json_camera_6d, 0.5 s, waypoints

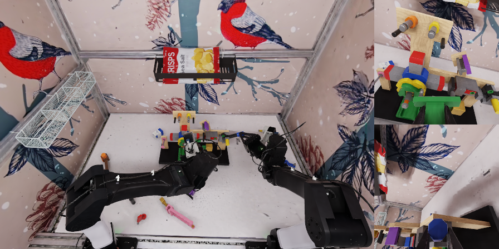R 251 50 811, -41 -50 76, 43 63 64, 18. L 30 85 727, 0 -53 85, 97 -21 -14, 19. Camera 802, -2 -70 -72
{"right": {"position": [0.251, 0.050, 0.811], "rotation": [0.806, -0.590, 0.048, 0.427, 0.635, 0.644], "gripper": 0.018}, "left": {"position": [0.030, 0.085, 0.727], "rotation": [-0.254, -0.819, -0.515, 0.967, -0.215, -0.136], "gripper": 0.019}}

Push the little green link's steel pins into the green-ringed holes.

{"right": {"position": [0.252, 0.050, 0.811], "rotation": [0.805, -0.591, 0.047, 0.428, 0.634, 0.644], "gripper": 0.005}, "left": {"position": [0.146, 0.116, 0.778], "rotation": [-0.456, -0.787, -0.416, 0.875, -0.310, -0.372], "gripper": 0.006}}
